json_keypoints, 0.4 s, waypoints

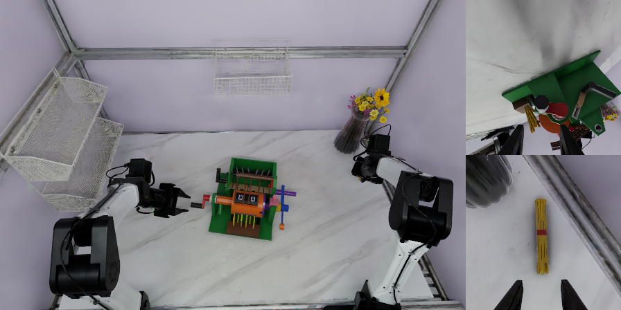R 466 -454 60, 47 -29 -83, -52 -85 1, 36. L 327 201 101, 24 -66 -71, 88 -17 45, 37. Camera -116 60 878, 64 -2 -77, -2 -100 0
{"right": {"points": [410.6, -419.0, 159.8, 481.0, -430.4, 59.3, 451.8, -478.4, 59.9]}, "left": {"points": [298.4, 280.5, 186.2, 351.8, 196.5, 113.4, 301.5, 206.1, 87.9]}}

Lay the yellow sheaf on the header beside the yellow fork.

{"right": {"points": [407.7, -420.3, 154.9, 478.1, -428.9, 54.1, 449.7, -477.4, 54.1]}, "left": {"points": [298.9, 281.2, 185.9, 352.2, 196.8, 113.3, 301.0, 206.5, 87.6]}}
